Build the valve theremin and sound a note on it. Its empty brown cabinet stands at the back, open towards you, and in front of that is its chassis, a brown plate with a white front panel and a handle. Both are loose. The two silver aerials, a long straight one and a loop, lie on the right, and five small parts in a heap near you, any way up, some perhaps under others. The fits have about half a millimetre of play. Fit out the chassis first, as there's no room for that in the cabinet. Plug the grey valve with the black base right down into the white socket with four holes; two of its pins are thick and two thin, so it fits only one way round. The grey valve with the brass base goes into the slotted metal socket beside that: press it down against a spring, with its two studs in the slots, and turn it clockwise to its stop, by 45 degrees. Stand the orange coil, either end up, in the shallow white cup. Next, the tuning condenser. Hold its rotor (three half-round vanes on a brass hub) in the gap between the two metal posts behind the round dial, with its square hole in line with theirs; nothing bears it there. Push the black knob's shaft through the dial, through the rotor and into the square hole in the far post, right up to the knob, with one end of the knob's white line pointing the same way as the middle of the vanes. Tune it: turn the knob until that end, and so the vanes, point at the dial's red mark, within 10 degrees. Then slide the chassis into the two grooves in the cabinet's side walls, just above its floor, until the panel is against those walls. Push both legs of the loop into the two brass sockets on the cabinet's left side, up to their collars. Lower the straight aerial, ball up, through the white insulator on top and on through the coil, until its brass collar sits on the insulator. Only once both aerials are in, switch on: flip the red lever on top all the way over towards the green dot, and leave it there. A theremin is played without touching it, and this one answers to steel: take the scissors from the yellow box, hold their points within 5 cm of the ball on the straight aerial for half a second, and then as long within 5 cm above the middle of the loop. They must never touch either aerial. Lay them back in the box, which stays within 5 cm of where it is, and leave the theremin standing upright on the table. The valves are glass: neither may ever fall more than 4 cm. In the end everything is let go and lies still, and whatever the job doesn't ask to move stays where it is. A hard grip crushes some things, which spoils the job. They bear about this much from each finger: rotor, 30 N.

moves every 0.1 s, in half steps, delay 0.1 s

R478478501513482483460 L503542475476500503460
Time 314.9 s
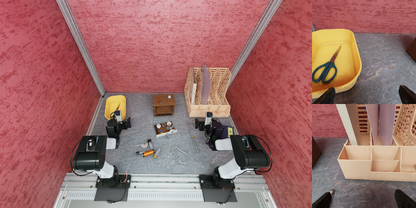C551 R589698378498531595600499503092 L440699377509536593599491494093

R456456503526464468460 L506582450450500506460
R428442497541444451460 L523584426435504512464
R409432493551430440477 L541564412433508514484
R397458485551420432486 L558532406434512516492
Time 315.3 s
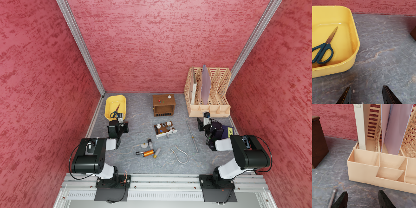C551 R584694378487524596597484517039 L442708370509555583600492494043

R391488478550416426500 L564514405434514518500
R392520473546412425500 L575506399428516519500
R391534470544410426500 L579506388422518518500
R396530473546408427500 L587508378414520520500
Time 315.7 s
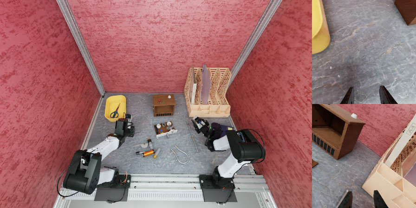C551 R571696375457518588574450546031 L456706359514576563598497482039

R397524477550406428500 L588506373413522522500
R402524480551408430500 L591510369407522525500
R405532477549412433500 L588510365405522526500
R411534484543422442500 L589504369408522527500
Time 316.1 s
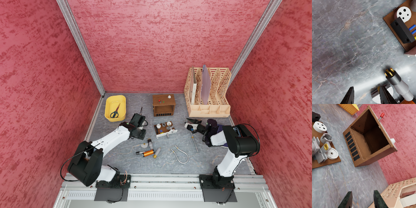C551 R557698375429520568528420552031 L475704347514595528594496466039

R416534491539430451500 L590498375409524525500
R435534493526446466500 L591498395421522525500
R452530494515460476500 L588500414433518522500
R471524490505476487500 L564502436450512516500
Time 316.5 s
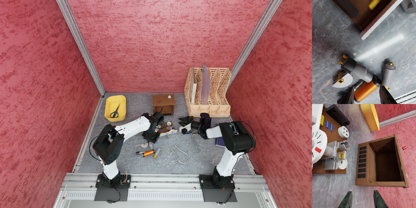C551 R545701376417526549493408538031 L495705336505599489588491453039

R481516490501484494500 L541500451464508514500
R488508492500490498500 L511494463476502511500
R491506494498492500500 L496490472484498510500
R491504496496492501500 L487490478488496509500
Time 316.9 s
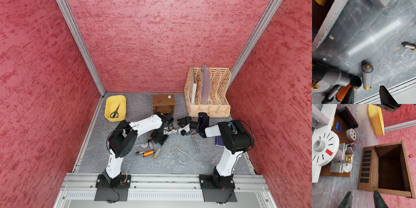C551 R543703375415529545486407535031 L504706332500597476585487449039

R491504496496492503500 L488492480488496509500
R491502496496494503500 L490492482489498506500
R495500495 L492492483491498506500
R495498497 L493494487493498506500
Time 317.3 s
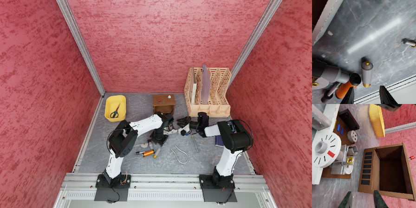C551 R542703375414529542486408535031 L504705331499596473585487450039

L494498489495498505500
L496500493
L499500496
hold
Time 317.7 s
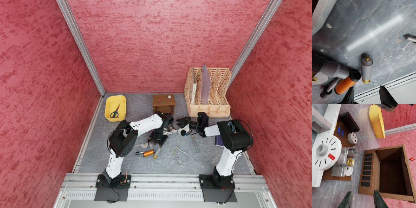C551 R542703375414529541486408536031 L503705330497596471586488451038

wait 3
L510510508503500495500
L519520512506500491500
L520538508506502491500
L516554499505502493500
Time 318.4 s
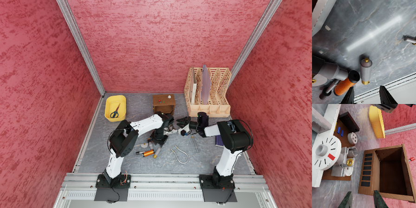C551 R542703375414529541486408536031 L504706330498596472586487451038

L503564487500502498500
L498564482498502500500
L497552486
L498540488500500500500
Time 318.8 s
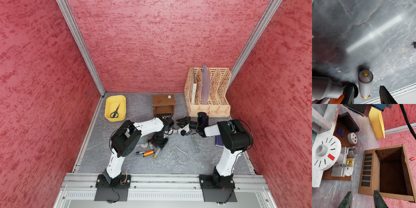C551 R542703375414529541486408536031 L504714328498596471585487450038

L498528492
L499524494
L497518495
L495514495
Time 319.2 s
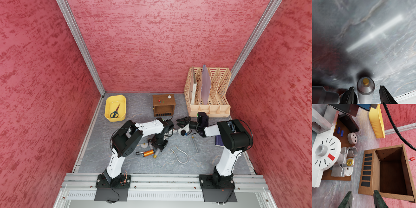C551 R542703375414529541486408536031 L504717327498596471585487450038

L497512496498500500493
L495510495498500502493
L495510497498500502486
L495508497500500500486
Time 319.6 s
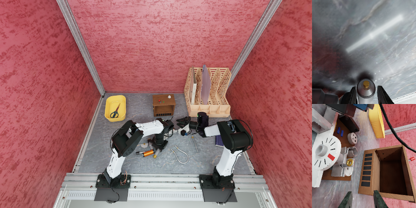C551 R542703375414529541486408536031 L504718327498596471586487450030

L497506496500500500486
L495506497500500500486
L495506497500500500493
L497506496500500500493
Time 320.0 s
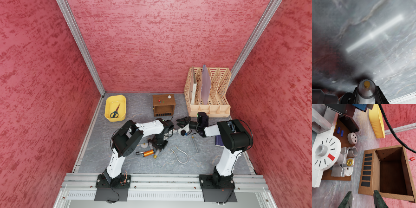C551 R542703375414529541486408536031 L504718327498596471586487450024

L495506497500500500493
L495506497
L495506497
L497506496
L497506496
L495506497
L497506496
L495506497
L497506496
L497506496
L495506497
L495506497
L497506496
L488498492497500505490
L481492488495500507490
L488474502503500505490
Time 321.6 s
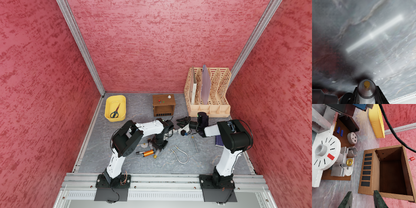C551 R542703375414529541486408536031 L504718327498596471586487450023

L493456518513498503490
L517422564541494489490
L545388609568492472490
L566356648598488453490
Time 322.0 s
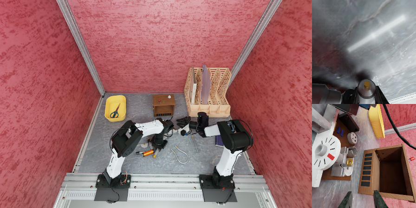C551 R542703375414529541486408536031 L503715329497597476586490450023

L575340672619486443490
L562352669623482442490
L547370658621480444490
L538384645617478445490
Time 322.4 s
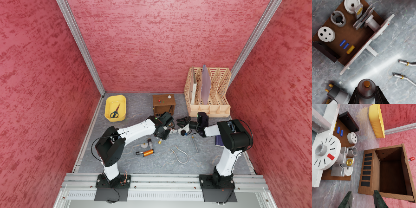C551 R542703375414529541486408536031 L510699346521595525587494450023

L537376639617478445490
L536362632615480443490
L534346626612482442490
L527358611605482445490
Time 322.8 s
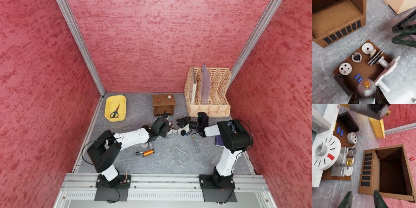C551 R542703375414529541486408536031 L512698360532571563589500455023

L519376600596482449490
L511432583576484462490
L500478569560484473490
L493490557545486480490
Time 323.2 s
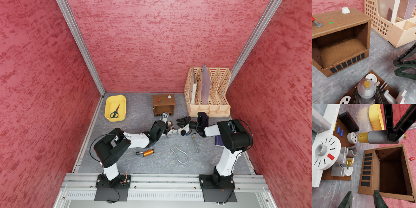C551 R542703375414529541486408536031 L516697370538541583591501458023

L495486546536488484490
L495466536529490484490
L493478526522492489490
L490482520515494493490
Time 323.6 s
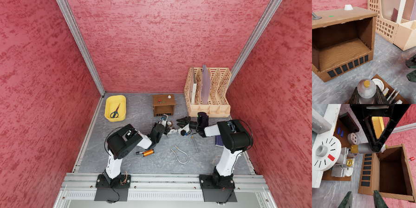C551 R542703375414529541486408536031 L516703374537532587592502460023

L487486517511494496490
L487488515510494498490
L487488515510494498490
L487486515508494498490
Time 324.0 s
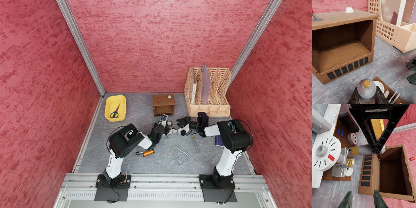C551 R542703375414529541486408536031 L516703374537529588592501461023

L486486513508494498490
L486488513506494499490
L486486513506494499490
L488488513506494499490
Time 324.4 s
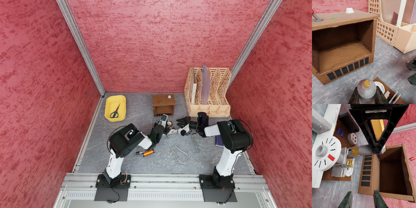C551 R542703375414529541486408536031 L516703375537528588592501461023

L492488510506496499490
L499488504505498497490
L502486502
L502488502
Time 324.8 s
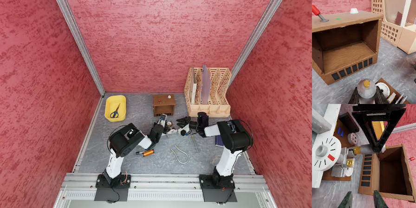C551 R542703375414529541486408536031 L514703376535527590593502463023

L504488501
L504490501
L504494501
L504494499
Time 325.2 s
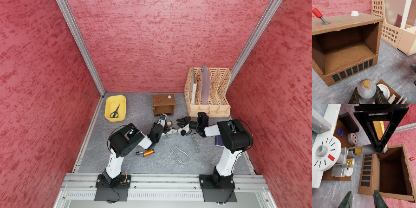C551 R542703375414529541486408536031 L514702376535526590593502463023

L502496500
L502496500
L502496500
L502496500
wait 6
L512494498504510501490
L521490494507518505490
L521492492510526508490
L516498490510530510490
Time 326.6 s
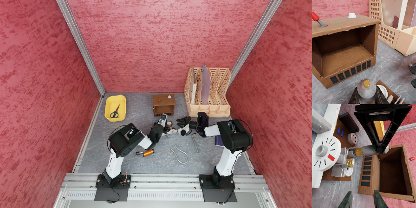C551 R542703375414529541486408536031 L516701376538525589591503460023

L509506492509530512490
L504510491509530514490
L500512492509526512490
L497512495508524511490
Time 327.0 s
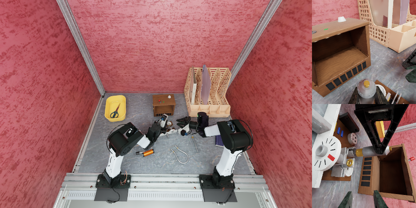C551 R542703375414529541486408536031 L516701376548524584585509449023

L495516495504516509490
L495520495502512508490
L498524492499508506490
L498526492499506504490
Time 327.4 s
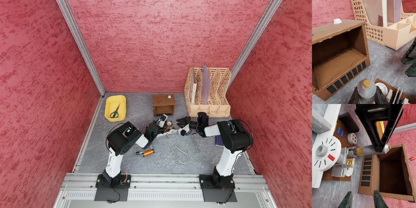C551 R542703375414529541486408536031 L515701376553523582581513443023

L497526495
L497524496
L497520496
L497516496
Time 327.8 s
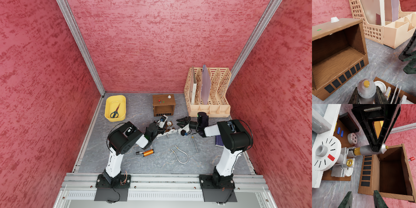C551 R542703375414529541486408536031 L516703376554523581580514442023

L499516496
L501518494
L501516494
L503514493
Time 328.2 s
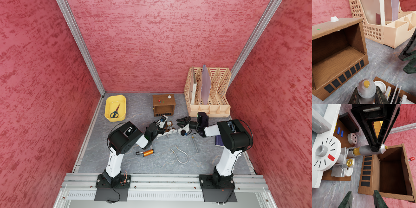C551 R542703375414529541486408536031 L516703376554523581580514442023

L503512493
L505512493
L503514493
L503514493
L505512493
L505512493
L503512493
L503510493
L501510496
L501506496
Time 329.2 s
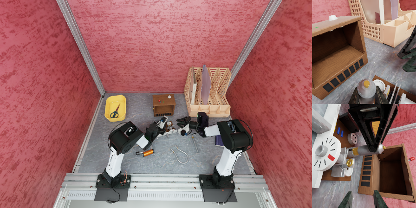C551 R542703375414529541486408536031 L516704375554523581580514442023

L501506496
L501506496
L500506498
L500506498
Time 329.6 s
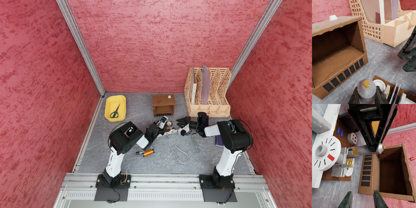C551 R542703375414529541486408536031 L516704375554523581580514442023

L500506498
L500504498
L500504500
L500504500
L500504500
L500504500
hold
L500504500
L500504500
hold
L495504503496496499490
L491506506493490495490
L488506509492484491490
L486506509490480490490
L486506509489478488490
L486506511489476486490
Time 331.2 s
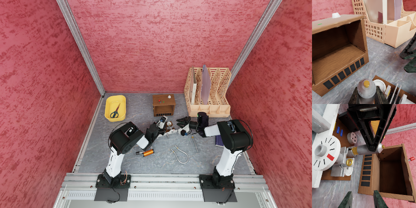C551 R542703375414529541486408536030 L515704375552524582583510445023

L488502511489476486490
L492500510491478488490
L496502511494482489490
L498506509494486491490
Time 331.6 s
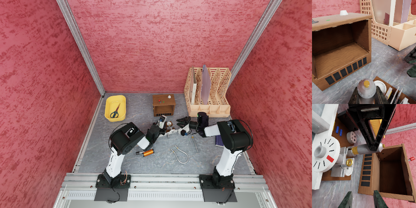C551 R542703375414529541486408536030 L515704375546524585587504451023

L498514509495490495490
L500520508495492497490
L499524506496494499490
L499526504494494501490
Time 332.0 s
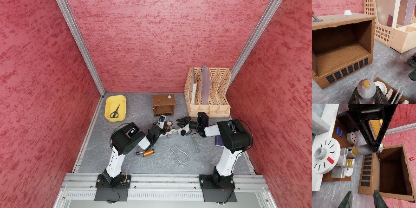C551 R542703375414529541486408536030 L515704375544522587589501454023

L496526503493496504490
L496526503493496506490
L496526503493496506490
L496526503493496506490
L496526503493496506490
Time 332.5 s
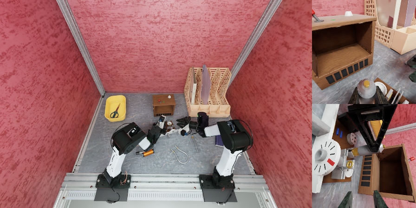C551 R542703375414529541486408536030 L515704376544521587589500455023

L496526503493496506490
L496526501491498506490
L494526499491498506490
L493526497491498506490
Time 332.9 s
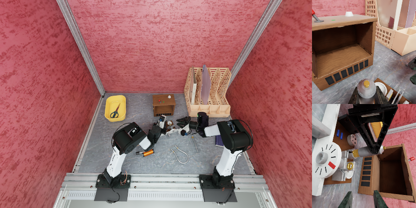C551 R542703375414529541486408536030 L515704376543520588590500456023

L493522497493500506490
L493522497493500506490
L495522497493500506490
L493522497493498506490
L495522497493500506490
L495522497493500506490
L495522497493500508490
L495522497493500508490
L495522497493500508490
L495522497493500508490
L497524495493504508490
L501528494492506510490
L501524494492508510490
L505522493490512510490
L505518495492514510490
L505514495491514508490
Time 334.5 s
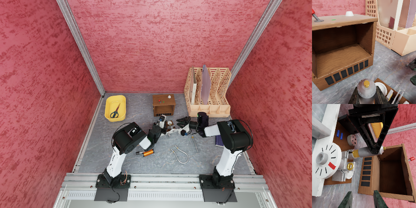C551 R542703375414529541486408536030 L516704376543521588590499456023

L503516495493512508490
L503518495495510507490
L501524496495510507490
L501532494494508509490
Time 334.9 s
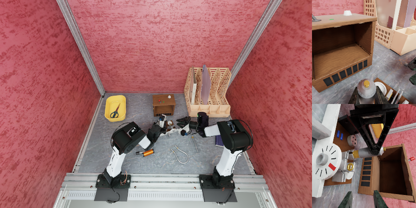C551 R542703375414529541486408536030 L516704377546522586589498454023

L501536494494508509490
L501538494494506509490
L501538494492506510490
L498538492492506512490
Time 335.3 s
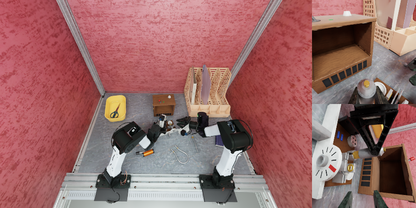C551 R542703375414529541486408536030 L516704377546521586588498453023

L498538492492506512490
L498538492492506512490
L498538492492506512490
L498538492492506512490
L498538490492506512490
L498538492492506512490
L498538492490506512490
L498538490490506512490
L498538490490506512490
L498538492490506512490
L498538490490506512490
L489540496490498512490
L482544500489490515490
L480542500489482515490
L480542500487476515490
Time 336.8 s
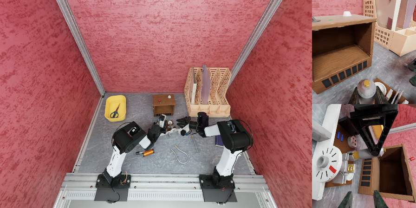C551 R542703375414529541486408536030 L516705377546521587589498454023

L475540499489470515490
L475540499487468515490
L475538497489468515490
L475538497489468515490
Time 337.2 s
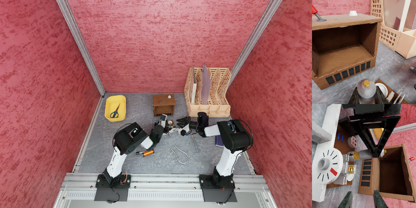C551 R542703375414529541486408536030 L517704377535522591593498464023

L481534496490472512490
L489530496490476512490
L499524494492486510490
L507518494493496508490
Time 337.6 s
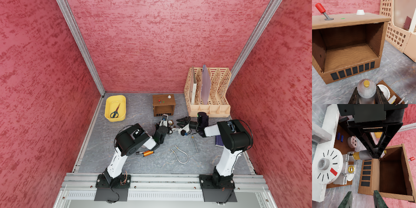C551 R542703375414529541486408536030 L517704377523523594597499476023

L509518492495506505490
L511516492497514505490
L511518492496522503490
L510518490496528503490
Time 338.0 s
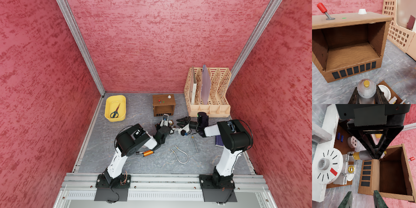C551 R542703375414529541486408536030 L517704377521524595598500479023

L514518487496534503490
L514518487495536505490
L513520485495536507490
L513520483495536507490
